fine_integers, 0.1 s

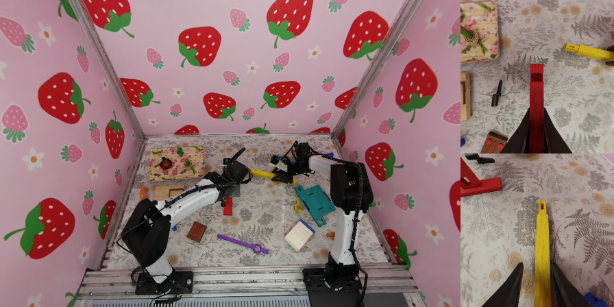R 442 -159 35, 18 68 -71, 97 -26 -1, 44. L 324 73 131, 52 -4 -86, -5 -100 2, 16. Camera -107 71 893, 63 -1 -78, -2 -100 0
44176,-15917,3483,-20180,-15407,-8225,4406,32406,7313,13097,29966,-627,8328,1645

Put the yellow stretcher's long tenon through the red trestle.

45273,-15184,2702,-20475,-15375,-8446,4360,32269,7337,12908,30093,-644,8100,0
